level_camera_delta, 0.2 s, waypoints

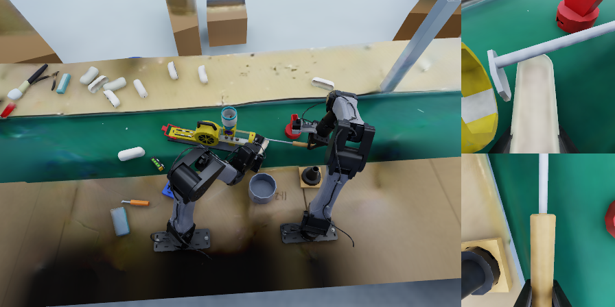R 304 911 536, -28 95 -12, 19 18 97, 18. L 94 968 530, 44 60 67, 84 0 -54, 35. Camera 982, -2 88 48, 100 2 0

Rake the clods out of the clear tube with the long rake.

R498499499495500501482 L500500500500500500465
